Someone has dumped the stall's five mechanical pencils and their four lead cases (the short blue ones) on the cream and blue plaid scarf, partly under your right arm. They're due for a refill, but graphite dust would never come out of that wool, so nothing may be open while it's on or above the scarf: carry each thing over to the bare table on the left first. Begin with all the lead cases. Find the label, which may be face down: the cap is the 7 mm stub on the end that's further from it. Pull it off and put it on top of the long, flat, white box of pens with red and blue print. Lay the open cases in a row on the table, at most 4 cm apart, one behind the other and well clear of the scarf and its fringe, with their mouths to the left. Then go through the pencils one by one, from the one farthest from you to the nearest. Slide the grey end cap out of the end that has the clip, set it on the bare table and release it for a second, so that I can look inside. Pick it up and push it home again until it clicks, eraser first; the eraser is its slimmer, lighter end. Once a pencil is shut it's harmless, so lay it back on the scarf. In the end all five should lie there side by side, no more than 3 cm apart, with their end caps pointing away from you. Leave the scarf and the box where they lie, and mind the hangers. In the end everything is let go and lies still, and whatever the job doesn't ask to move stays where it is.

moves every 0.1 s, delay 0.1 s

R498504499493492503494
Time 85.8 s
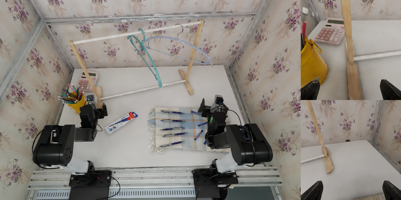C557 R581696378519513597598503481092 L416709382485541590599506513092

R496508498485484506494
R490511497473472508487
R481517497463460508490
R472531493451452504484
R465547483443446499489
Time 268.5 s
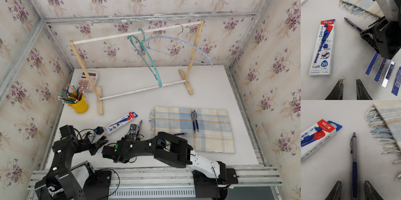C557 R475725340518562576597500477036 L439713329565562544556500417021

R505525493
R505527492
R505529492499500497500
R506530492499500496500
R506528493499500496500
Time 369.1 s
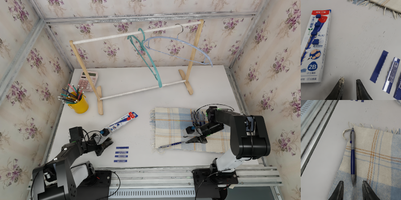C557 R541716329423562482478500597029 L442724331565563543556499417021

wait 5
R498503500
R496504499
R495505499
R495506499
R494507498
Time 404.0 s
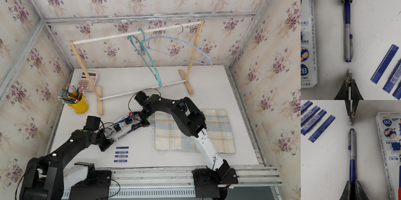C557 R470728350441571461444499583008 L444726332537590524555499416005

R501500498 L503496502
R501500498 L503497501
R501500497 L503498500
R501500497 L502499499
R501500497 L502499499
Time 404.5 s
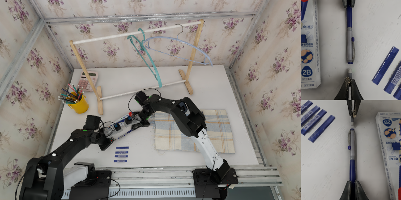C557 R470728350441571461444499583008 L444726333538589524555500416005

R501500497 L501500499
R501500498
R501500497
R501500497
R501500497
R501500498 L500500500
R501500498 L500500502
R501500497 L501500503
R501500498 L501500504
R501500497 L500501504
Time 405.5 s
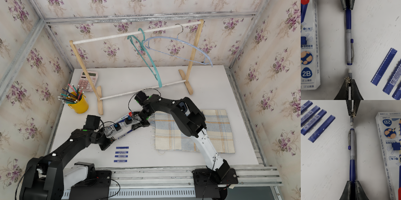C557 R470728350441571461444499583008 L445725333539589525554499416005

R501500497 L500501503
R501500498 L500501502
R501500497 L500501502
R501500498 L500501502
R501500497 L500501502
R501500497
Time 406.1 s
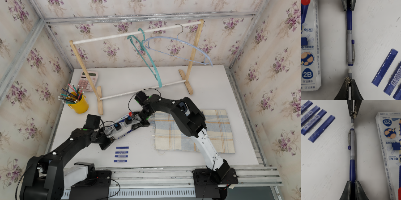C557 R470728350441571461444499583008 L445725334539589524554499416005

R501500498
R501500497
R501500497
R501500498
R501500497
R501500497 L501500500
R501500498 L501500501
R501500498 L502500501
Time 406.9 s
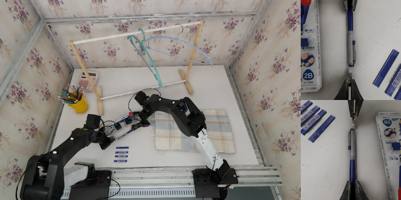C557 R470728350441571461444499583008 L445725334539589524554499416005

R501500497 L502501502
R501500497 L502501502
R501500498 L502500502
R501500497 L503500503
R501500498 L503499504
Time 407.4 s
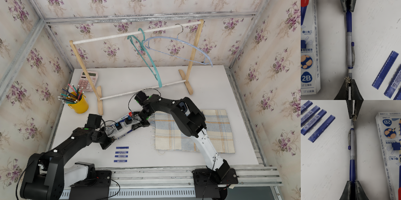C557 R470728350441571461444499583008 L446726334539589523554498416005

R501500497 L503499504
R501500497 L501498504
R501500498 L501498503
R501500497 L501498503
R501500497 L501498503
R501500498 L501498503
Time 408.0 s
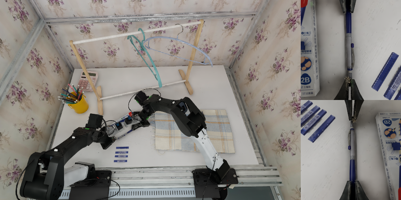C557 R470728350441571461444499583008 L446726334539589523554498416005

R501500498 L501498503
R501500498 L501498503
R501500498 L500498503
R501500498 L500498503
R501500498 L500498503
R501500498 L500498503
R501500497 L500498503
R501500497 L500498503
R501500497 L501498502
R501500497 L501498502
R501500497 L501498502
R501500497 L500499502
R501500497 L501499502
R501500497 L501499502
R501500498 L501499502
R501500497 L500499502
R501500497 L501499502
R501500497 L501499502
R501500497 L501499501
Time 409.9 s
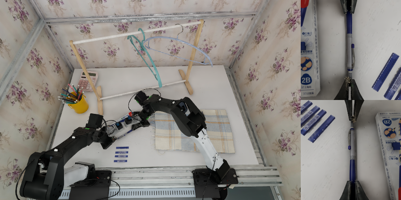C557 R470728350441571461445500583008 L446726334538589523555498416005

R501500498 L500502499502500497500
R501500497 L500506496503500495500
R501500497 L501509494504501492500
R501500497 L501511492504501492500
R501500497 L501511491503501494500
R501500497 L501510491502501494500
R501500497 L501510490503501494500
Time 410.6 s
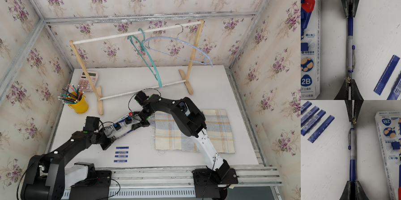C557 R470728350441571461445500584008 L447727335546584529555499417005

R501500497 L501510490503502492500
R501500497 L501510490503502492500
R501500497 L502510491502502493500
R501500497 L502509492501502495500
R501500497 L503508493501502496500
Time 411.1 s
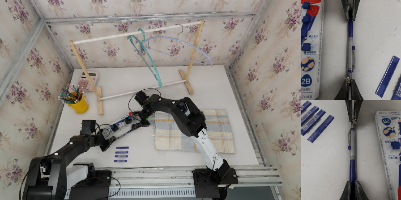C557 R470728350441571462445500584008 L447727335553577535555499417005

R500500496 L503507493501502497500
R500500495 L503506495501501496500
R500500495 L504505496501501496500
R500500495 L504505496501501496500
R500500494 L503505495500501497500
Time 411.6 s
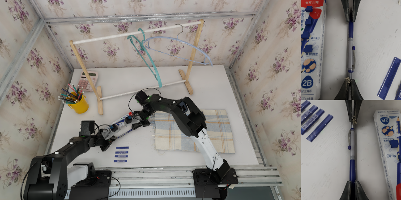C557 R470728351441571462446500584008 L447727336555575537555500417005

R500500493 L503505494500501497500
R500500493 L503505494499501497500
R499500493 L503505494
R499500493 L503505493
R499500493 L503504493
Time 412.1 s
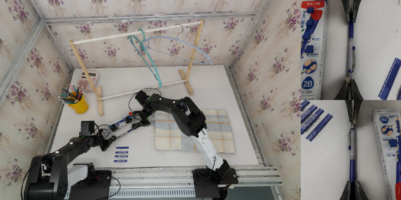C557 R470728351441572462446500584008 L447727336555574537556500417005

R499500493 L503504493
R499500493 L503504493
R499500493 L503504493
R499500493 L503504493
R499500493 L502504492497502501500
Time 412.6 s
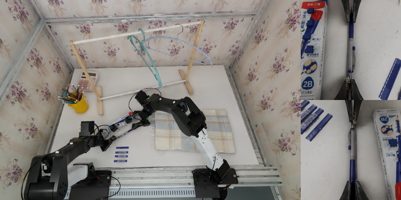C557 R470728351441572462446500584008 L447727336556574538556501417005

R499500493 L502504491496502502500
R499500493 L500504491495501504500
R499500493 L500503490494501506500
R499500493 L499503490494500505500
R499500493 L498504490493500504500
R499500493 L499504490494499501500
R499500493 L499505491495499499500
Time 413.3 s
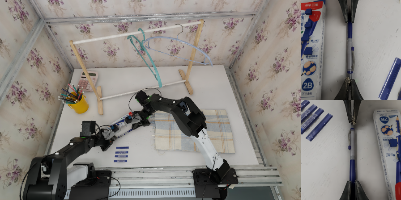C557 R470728351441572462446500584008 L447727336554576537554503416005

R499500493 L500505491496499498500
R499500493 L500505491497500496500
R499500493 L502505491498500495500
R499500493 L503506492498500494500
R499500493 L503506492498501496500
R499500493 L502505492497501497500
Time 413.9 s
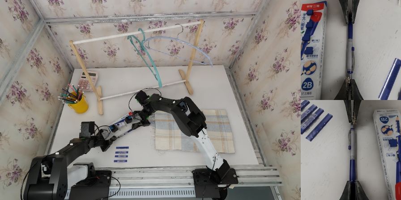C557 R470728351441572462446500584008 L447727336556573539555502416005

R499500493 L501505491497501498500
R499500493 L501505491497501498500
R499500493 L501505491497500498500
R499500493 L502505491497500499500
R499500493 L502505491496500499500
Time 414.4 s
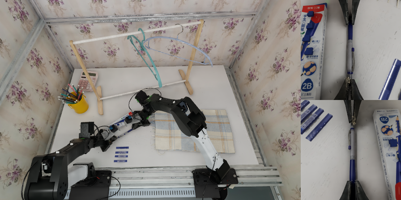C557 R470728351441572462446500584008 L447727336558572539555502416005

R499500493 L501505492496500500500
R499500493 L500505492496500500500
R499500493 L500505492496500500500
R499500493 L500505492496500500500
R499500493 L501505492496500500500
R499500493 L500504493497500500500
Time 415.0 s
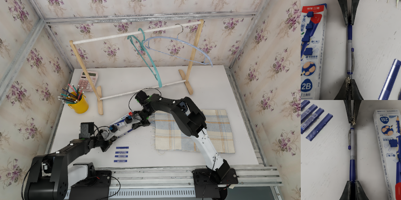C557 R470728351441572462446499584008 L447727336558571539554502416005

R499500493 L500504494497500500500
R499500493 L500504495497500500500
R499500493 L500504495497500500500
R499500493 L500503495497500500500
R499500493 L500503495497500500500
R499500493 L500503496
R499500493 L500503496
R499500493 L500503496
R499500493 L500503496
R499500493 L500502497499500499500
R499500493 L501501498500500497500
R499500494 L502501498501500496500
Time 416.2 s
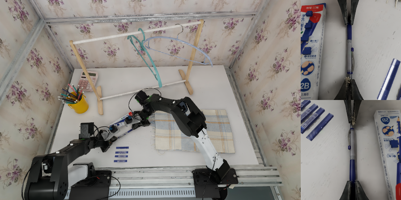C557 R470728351441572462445499583008 L448728336559571539555500416005

R500500494 L503500499503500495500
R500500494497501500493 L504500500504501495500
R499500494497501500493 L505499501504501494500
R499500494497501500493 L506499503505501494500
R499500494497501500493 L507497504506501493500
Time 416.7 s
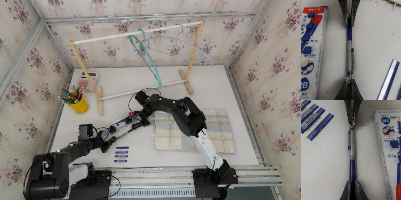C557 R470728351441572462445499583008 L448728336562567541555500417005

R499500494497501500493 L506497504505501495500
R499500494497501500493 L505496503504501496500
R499500494497501500493 L503498501502501498500
R499500494497501500493 L502498500
R499500494497501500493 L502498500
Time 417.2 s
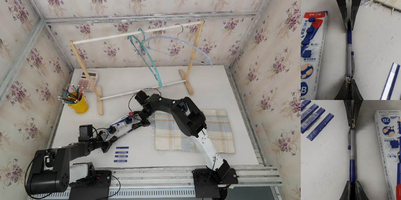C557 R470728351441572462445499583008 L449728336565563542555500417005

R499500494497501500493 L502498500
R499500494497501500493 L502498500
R499500494497501500493 L502498500
R499500494497501500493 L503498500
R499500494497501500493 L503498500
R499500494497501500493 L504498501
R499500494497501500493 L504498501
R499500494497501500493 L504498501
R499500494497501500493 L504498501
R499500494497501500493 L504498501
R499500494497501500493 L504498501
R499500494497501500493 L504498501
R499500494497501500493 L504498501
R499500494497501500493 L504498501
R499500494497501500493 L504498501
R499500494497501500493 L504498501502501499517
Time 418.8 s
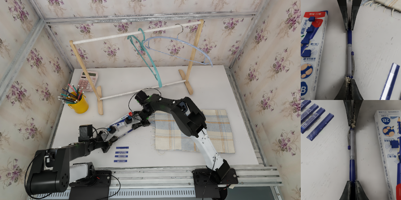C557 R470728351441572462445499583008 L449728336565563542556499417005

R499500494497501500493 L504498501502501499517
R499500494497501500493 L503497503503501499511
R499500494497501500493 L500497507504499501500
R499500494497501500493 L500497507504499501500
R499500494497501500493 L499497507504499501500
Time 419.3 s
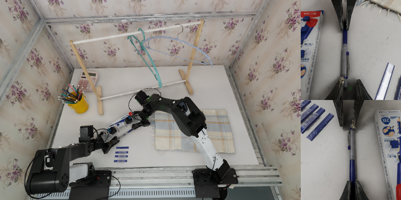C557 R470728351441572462445499583008 L450728335566563541554497416021

R499500494497501500493 L493489503503499501500
R499500494497501500493 L487480500503500501500
R499500494497501500493 L489481500504500501500
R500500495 L494483505506502501500
R500500495 L497487512508502502500
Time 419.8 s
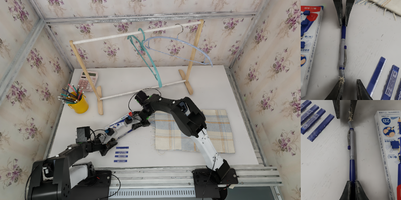C557 R470728350441571462445499583008 L449727329567565536555490417021

R500500495 L495486520511501503500
R500500495 L494484525513500503500
R500500495 L493484527514500503500
R500500495 L493485526514500503500
R500500495 L494488521512499503500
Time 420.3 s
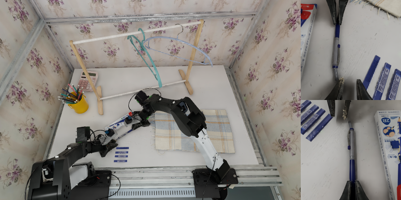C557 R470728350441571462445500584008 L448726331567564537554492416021

R500500495 L496492514508499502500
R500500495 L498496509505499501500
R500500495 L498499505
R500500495 L499500502
R500500495
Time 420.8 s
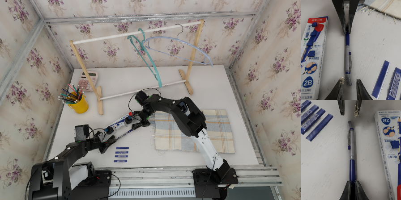C557 R470728350441571462445500584008 L448723334566562542554500416021

R500500495 L500502499
R500500495 L500502499
R500500495 L500502499
R500500495 L500501499
R500500495 L500501499
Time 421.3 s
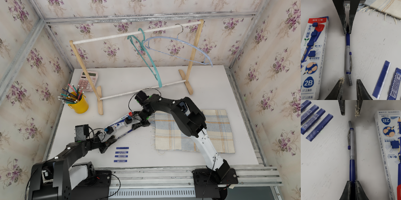C557 R470728350441571462445500584008 L448723334566562542554499416021

R500500495
R500500495
R500500495
R500500495
R500500495
R500500495
R500500495 L500504499
R500500495 L500507500501499499500
R500500495 L500509500501499498500
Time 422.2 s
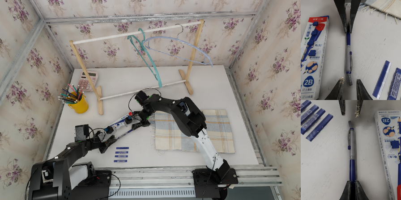C557 R470728350441571462445500584008 L447724335566562542555499416021

R500500495 L500511499502499497500
R500500495 L500509499502499497500
R500500495 L501506500503500498500
R500500495 L502503501503501498500
R500500495 L503503501503501498500
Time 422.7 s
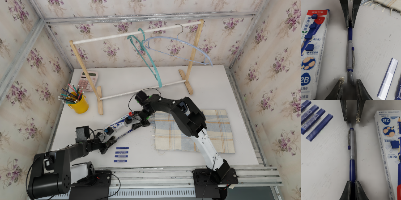C557 R470728350441571462445500584008 L447728335565562544556499417021

R500500495 L503503498501501497500
R500500495 L503502497501501497500
R500500495 L504500496501501497500
R500500495 L504500496
R500500495 L504500495
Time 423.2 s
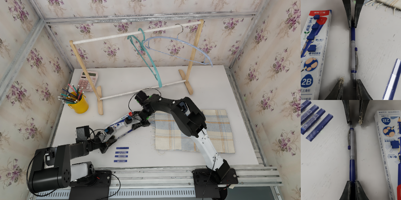C557 R470728350441571462445500584008 L446728336565561545557500418021

R500500495 L504500495
R500500495 L504500495
R500500495 L502500497
R500500495 L501500498
R500500495
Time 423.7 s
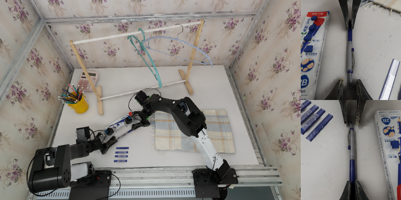C557 R470728350441571462445500584008 L447728335567560544556499417021

R500500495
R500500495
R500500495
R500500495 L500500500500500501495
R500500495 L500500500500500501495
R500500495 L500500500500500501493
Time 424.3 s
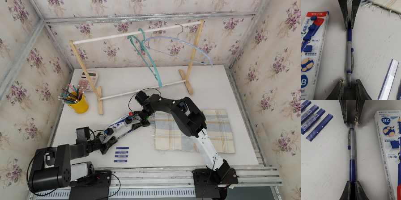C557 R470728350441571462445500584008 L447728335567559544556499417017

R500500495 L500500500500500501493
R500500495 L500500500500500501494
R500500495 L499501500500500501495
R500500495 L499501500499500501495
R500500495 L499502500499500500495
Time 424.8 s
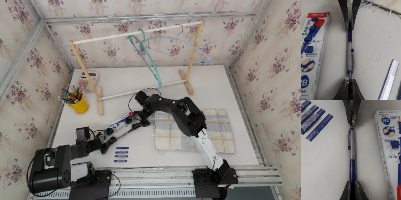C557 R470728350441571462445500584008 L447728335567559545556499417005

R500500495 L499502500499500500495
R500500495
R500500495
R500500495 L500501499496500505506
R500500495 L499501499494500509500
R500500495 L498500500492499513500
R500500495 L498500499489499513500
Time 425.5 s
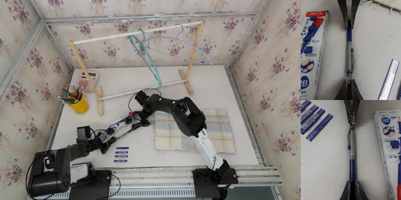C557 R470728350441571462445500584008 L448728335564565542555501416005

R500500495 L498500500488498514500
R500500495 L498500499488498514500
R500500495 L497501499491497510500
R500500495 L497502499494497506500
R500500495 L497503499497497502500
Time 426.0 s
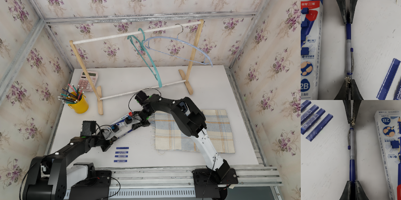C557 R470728350441571462445500584008 L448727335554576535554500416005

R500500495 L498503499498498501500
R500500495 L498503500499498500500
R500500495 L499503500500498499500
R500500495 L500503500
R500500495 L501504500501499498500
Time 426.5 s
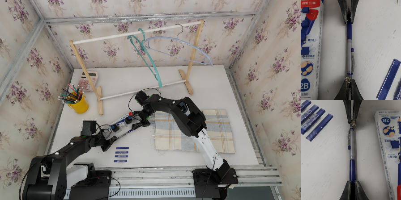C557 R470728350441571462445500584008 L448727336554576536555500416005

R500500495 L501503499
R500500495 L500503499
R500500495 L499503498
R500500495 L499503498
R500500495 L499503498
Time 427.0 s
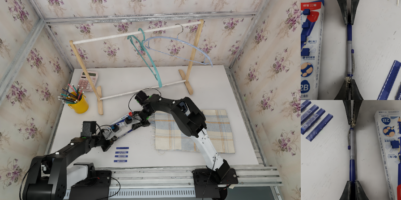C557 R470728350441571462445500584008 L448727336555575537555501416005

R500500495 L499503498
R500500495 L499503498
R500500495 L499503498
R500500495 L499502498
R500500495 L500502499500499499500
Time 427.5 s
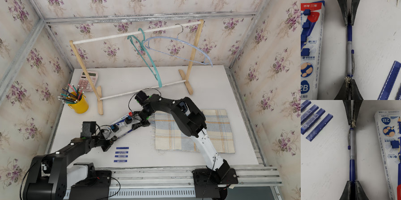C557 R470728350441571462445500584008 L448728336556574537555500417005

R500500495 L500502499501499497500
R500500495 L501502499502500495500
R500500495 L501502500503500494500
R500500495 L502502501504500494500
R500500495 L502502501504501495500
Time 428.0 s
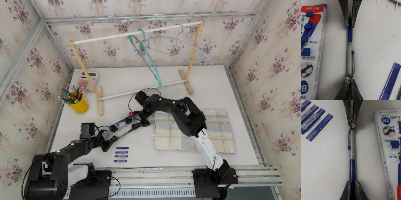C557 R470728350441571462445500584008 L449728336561568540556499417005

R500500495 L501501501504500496500
R500500495 L501501501504500496500
R500500495 L501501500503501498500
R500500495
R500500495
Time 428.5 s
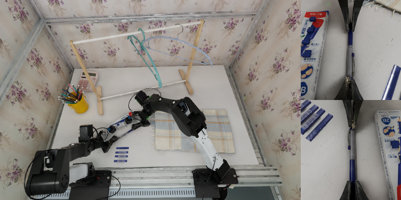C557 R470728350441571462445500584008 L449728336565563543557498418005

R500500495
R500500495
R500500495
R500500495
R500500495
R500500495 L500501501501501501519
R500500495 L500501501501501501519
R500500495 L500500502501501501512
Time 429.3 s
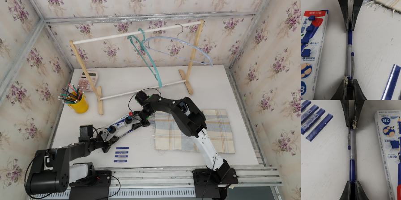C557 R470728350441571462445500584008 L449728336565563542556496417022

R500500495 L499499503
R500500495 L499499503
R500500495 L499499503
R500500495 L495489500
R500500495 L491479497
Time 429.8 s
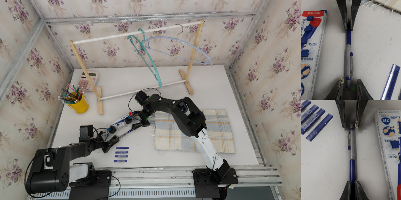C557 R470728350441571462445500584008 L449728336565564542556498417023

R500500495 L492479497
R500500495 L497485498
R500500495 L502495495497502498500
R500500495 L503496497498501498500
R500500495 L502494501
